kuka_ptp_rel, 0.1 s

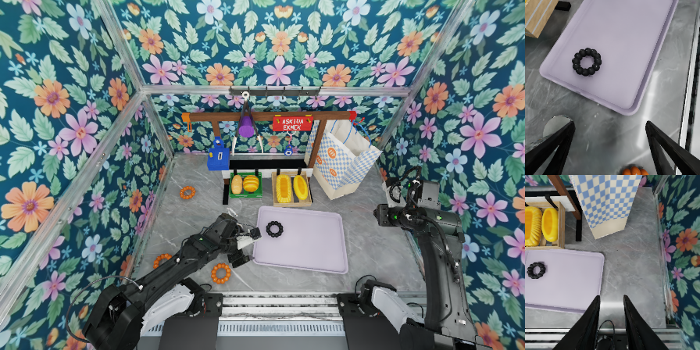R joints -13 55 69 -69 -9 -10, 232 -334 256, 56 1 -83, 0 -100 -1, 33. L joints -34 55 29 -27 20 32, 177 121 91, 25 -57 -78, -95 -31 -8, 89. Camera -127 72 901, 63 -1 -78, 0 -100 1

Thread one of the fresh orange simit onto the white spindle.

R: GRIP(32.5)
L: PTP_REL {A1 -0.55, A2 -1.66, A3 2.29, A4 -4.46, A5 -0.97, A6 2.91}
L: GRIP(89.8)
